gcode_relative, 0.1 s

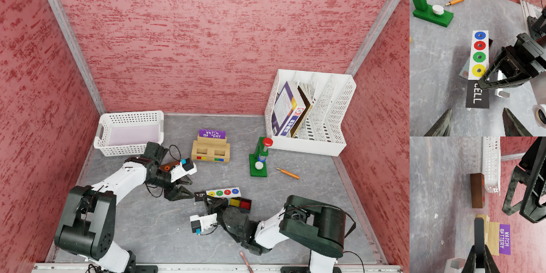R 247 47 75, 76 59 -26, 27 7 96, 10. L 263 108 117, -2 -81 -59, -96 -15 23, 59. Camera -128 71 884, 64 -2 -77, 0 -100 2

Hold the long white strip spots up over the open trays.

T1 G91 G1 X2.5 Y-1.7 Z-0.7 A0.2 B0.3 C0.0 S0.0
T2 G91 G1 X0.0 Y0.0 Z0.0 A0.0 B0.0 C0.0 S59.8
